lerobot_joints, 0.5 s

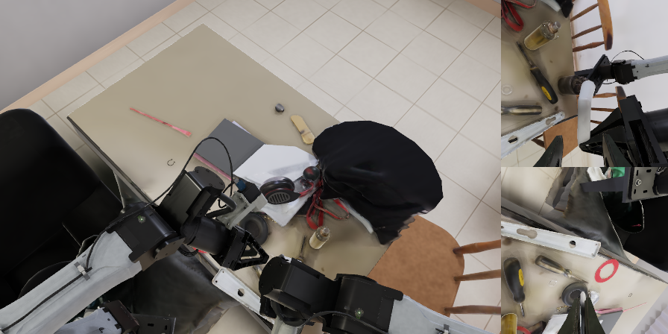R joints 73 78 66 -51 -4 -100, 86 6 167, 7 45 -89, 9 89 46, 6. L joints -39 70 58 -41 44 -24, 156 30 218, -11 -81 -58, -46 -47 75, 37. Camera 25 44 847, 44 2 -90, 8 -100 2
{"right_j1.pos": 73.0, "right_j2.pos": 78.0, "right_j3.pos": 65.7, "right_j4.pos": -50.6, "right_j5.pos": -3.5, "right_j6.pos": -100.2, "right_grip.pos": 6, "left_j1.pos": -39.3, "left_j2.pos": 70.2, "left_j3.pos": 58.2, "left_j4.pos": -41.3, "left_j5.pos": 44.1, "left_j6.pos": -23.7, "left_grip.pos": 40}

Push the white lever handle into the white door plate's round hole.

{"right_j1.pos": 74.0, "right_j2.pos": 76.9, "right_j3.pos": 67.2, "right_j4.pos": -50.4, "right_j5.pos": -4.6, "right_j6.pos": -100.6, "right_grip.pos": 0, "left_j1.pos": -39.6, "left_j2.pos": 70.2, "left_j3.pos": 58.3, "left_j4.pos": -40.9, "left_j5.pos": 45.0, "left_j6.pos": -23.9, "left_grip.pos": 38}
